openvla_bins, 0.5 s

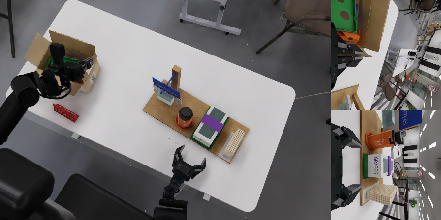R 121 172 1305, 51 -70 50, 85 51 -16, 93. L -313 -196 1299, 49 -48 73, 87 25 -43, 7. Camera 1340, 0 -31 -95

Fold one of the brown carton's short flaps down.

128 128 128 128 128 128 225 112 123 132 100 191 109 16
